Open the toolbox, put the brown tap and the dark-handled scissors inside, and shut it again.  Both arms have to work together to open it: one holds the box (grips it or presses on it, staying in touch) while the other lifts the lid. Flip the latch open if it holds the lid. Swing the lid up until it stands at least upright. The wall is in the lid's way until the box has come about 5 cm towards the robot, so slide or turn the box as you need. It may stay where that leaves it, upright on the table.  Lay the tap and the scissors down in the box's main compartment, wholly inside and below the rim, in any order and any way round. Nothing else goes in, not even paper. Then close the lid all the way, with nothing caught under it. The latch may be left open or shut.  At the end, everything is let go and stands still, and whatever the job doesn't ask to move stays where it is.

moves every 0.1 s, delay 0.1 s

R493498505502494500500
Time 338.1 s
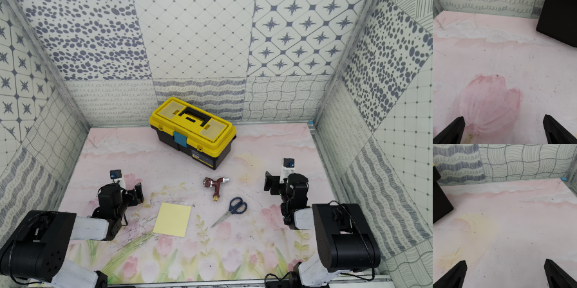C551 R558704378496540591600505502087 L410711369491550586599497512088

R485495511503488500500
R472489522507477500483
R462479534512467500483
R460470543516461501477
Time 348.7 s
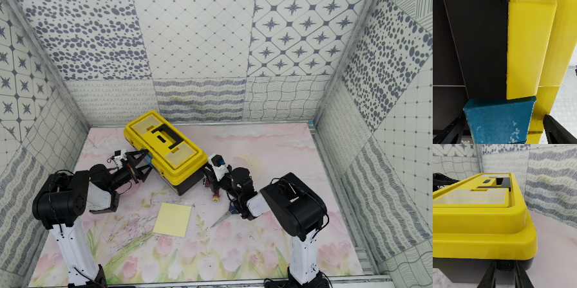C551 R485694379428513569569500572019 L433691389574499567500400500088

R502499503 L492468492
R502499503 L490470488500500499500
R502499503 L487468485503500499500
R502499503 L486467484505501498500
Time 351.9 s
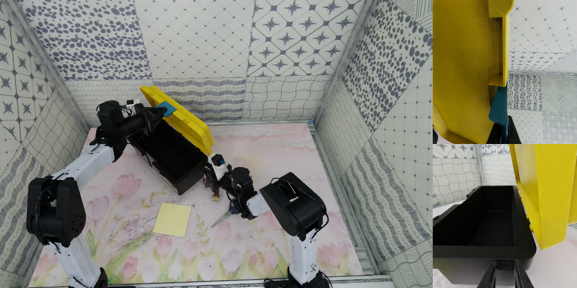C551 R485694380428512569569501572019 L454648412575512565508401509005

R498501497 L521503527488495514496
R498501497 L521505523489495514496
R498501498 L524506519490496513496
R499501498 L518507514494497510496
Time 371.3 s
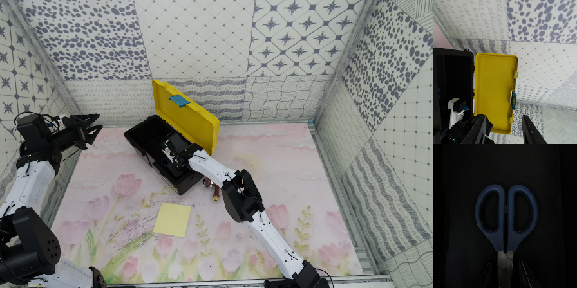C551 R454723395466588535572500570030 L398646396548523585511403521041

R500497500
R499483501502500501500
R499470502504500503500
R499453501506500505500
R499437500507500507500
R498427502509500508500
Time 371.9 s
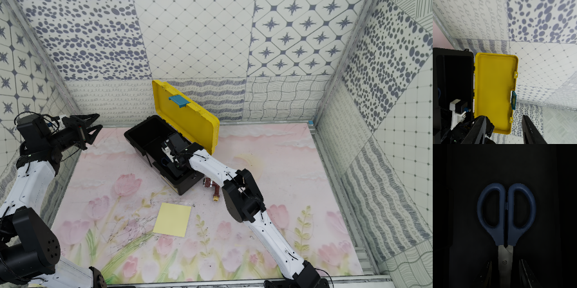C551 R455719394466587535572500570030 L398646396548523585511403521041

R499428501509500508500
R501435499508500507500
R503442497506500506500
R503450496505500505500
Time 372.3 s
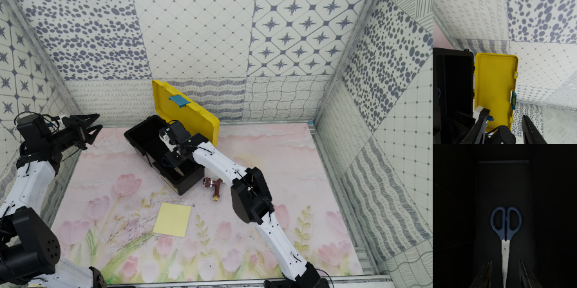C551 R454699395459581542572500570030 L398646396548523585511403521041

R505455495504501504500
R513447492506506505500
R520437488507510506500
R530440479506516506505
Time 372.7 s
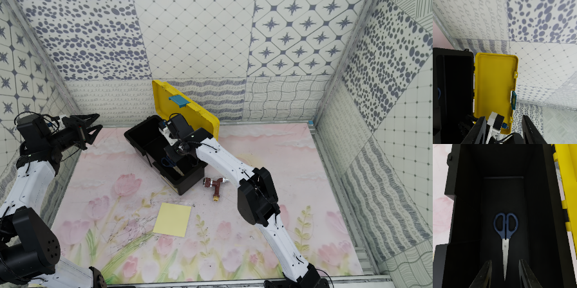C551 R456687393457578546573500568030 L398646396548523585511403521041

R534443475505519506505
R542461467503523504507
R546474464501526503505
R551491462499529503507
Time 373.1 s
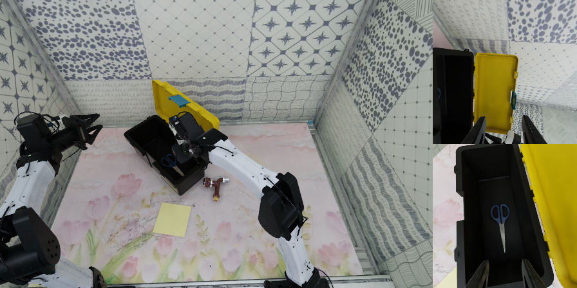C551 R468674382464576553583500556038 L398646396548523585511403521041

R553499463499532503505
R551518467499536503506
R547534471499538504500
R538556478499536502500
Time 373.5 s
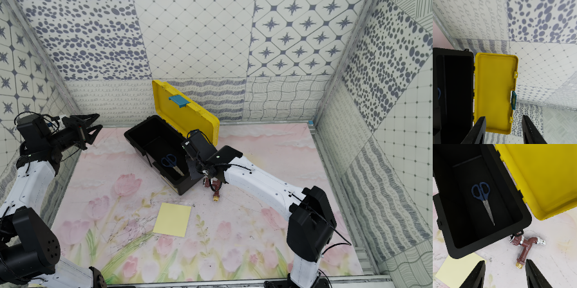C551 R484678367480580557595501531046 L398646396548523585511403521041

R531569484499534501500
R523563491500527500500
R519556496500520498500
R511535502502513499500
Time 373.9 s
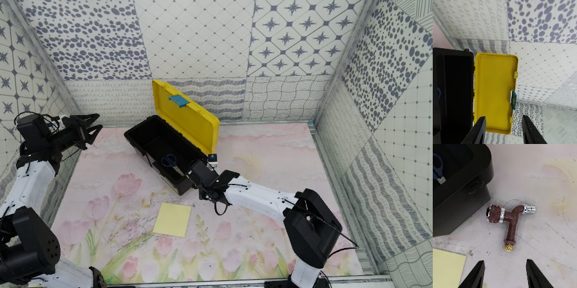C551 R495700359499584555600499503046 L398646396548523585511403521041

R506517505503508499500
R502503507504505500500
R501500507504504499500
R502501505503503498500
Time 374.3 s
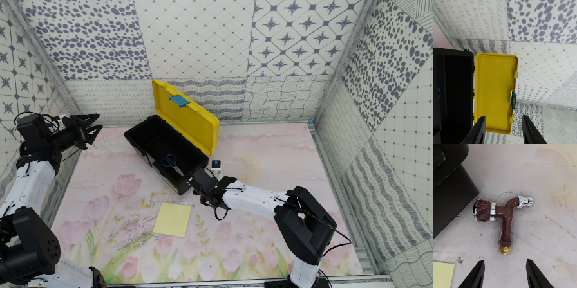C551 R496706358502584555600500497046 L398646396548523585511403521041

R503501504502503498500
R503502503501502498500
R502502502
hold
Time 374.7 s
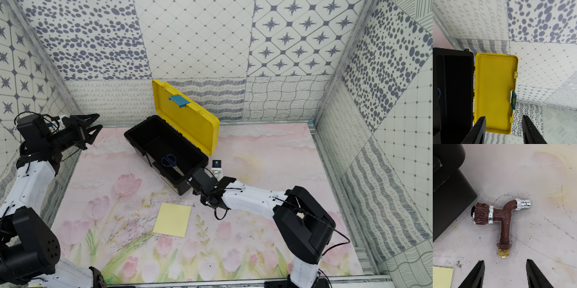C551 R497706359504583556600499494046 L398646396548523585511403521041

hold
hold
hold
hold
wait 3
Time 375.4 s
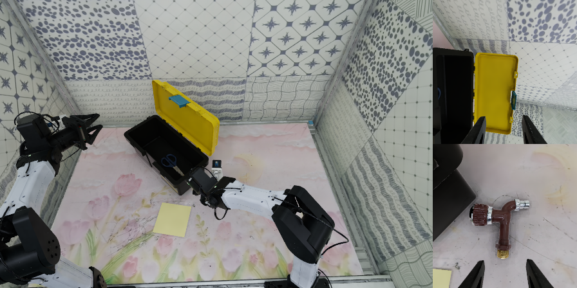C551 R497706360505582556600498494046 L398646396548523585511403521041

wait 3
R497506502500498500500
R494512505500496500500
R493523508501496501500
R492531511501495501500
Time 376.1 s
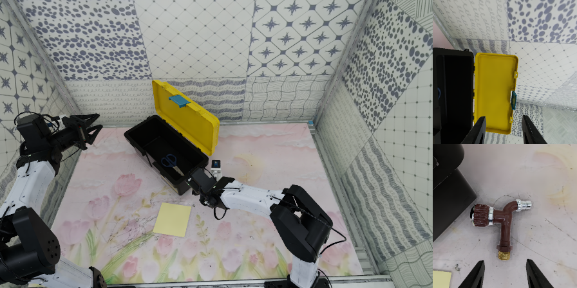C551 R496708360505582557600498495046 L398646396548523585511403521041

R496534508500496501500
R501534507499497500500
R504528506
R503524506
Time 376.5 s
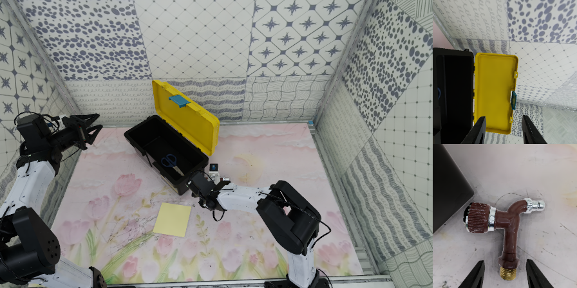C551 R495717363505582557600497497046 L398646396548523585511403521041

R502517503
R500512500
R500507498
R500506497
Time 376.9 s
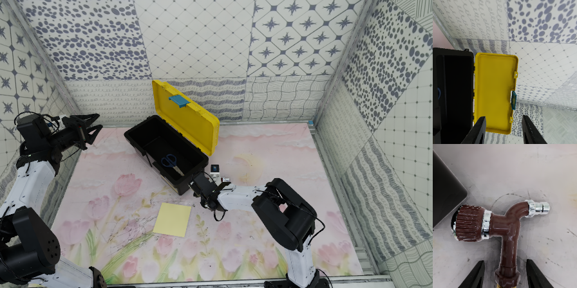C551 R496721365504582558600498497046 L398646396548523585511403521041

R501507496
R502507495
R502506496
R500503498
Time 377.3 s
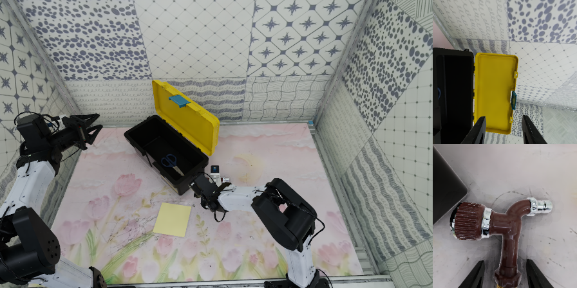C551 R496722364503582557600498498046 L398646396548523585511403521041

hold
hold
hold
hold
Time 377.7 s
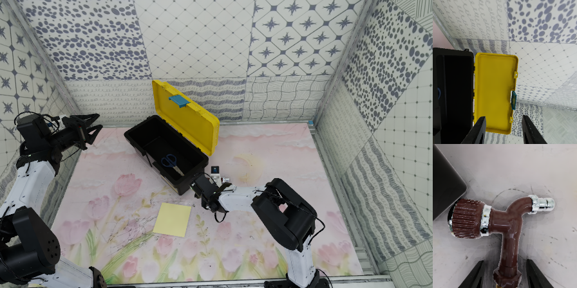C551 R496722364502582557600498499046 L398646396548523585511403521041

hold
R501500500500501500460
R501500500500501500460
R500500500500501500473
R501500500500501500472
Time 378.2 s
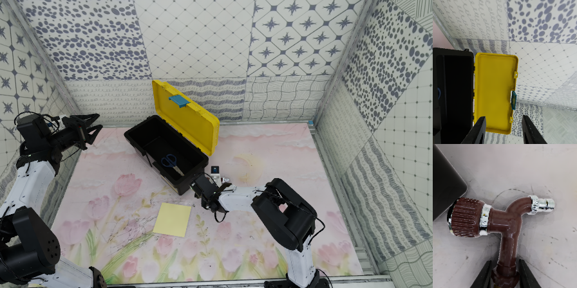C551 R496722364502582557600498499029 L398646396548523585511403521041

R501500500500501500472
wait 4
R501492500
R501485499
R503469495502498501490
R504454491504495502490
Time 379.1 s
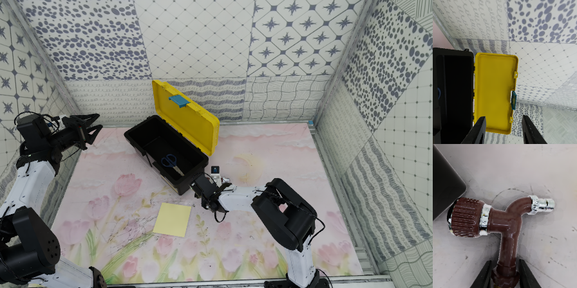C551 R496722363503583556600498498029 L398646396548523585511403521041

R507443480506490503490
R510440473507487503490
R511445465506483500490
R508450461505479498490
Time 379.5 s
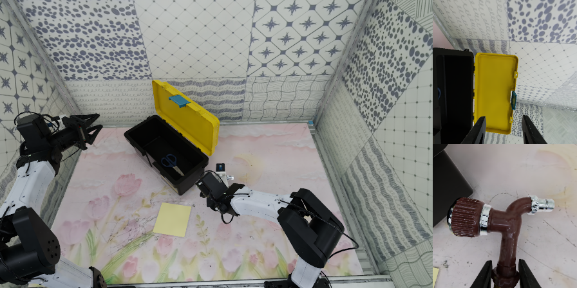C551 R501708358497581559600501504029 L398646396548523585511403521041

R491446471505475498490
R476440483505472498490
R453439503506470499490
R436436517506468501490
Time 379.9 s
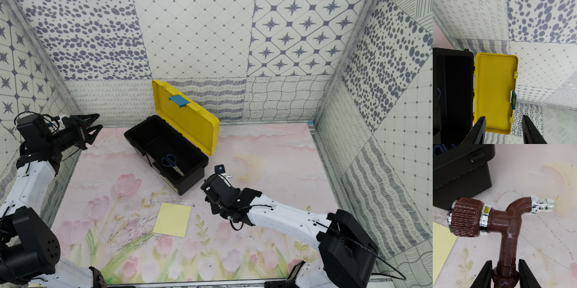C551 R500694349486579559597498525029 L398646396548523585511403521041

R430447531506470502490
R431464537504471500490
R440481542502475499490
R446487546501478500490
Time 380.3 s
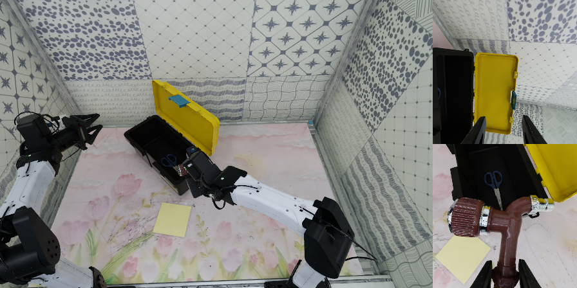C551 R479680359470577556587498549029 L398646396548523585511403521041

R454489550502482502490
R457490550502483503490
R461493547503484503490
R464496545502486503490
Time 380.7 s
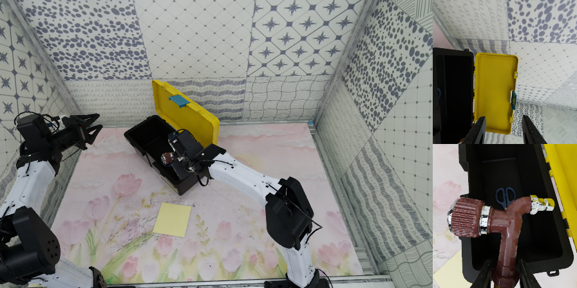C551 R465682375464579550580498561029 L398646396548523585511403521041

R471497540502488503490
R476497536502489503490
R484496529502491503490
R488494526502493503490
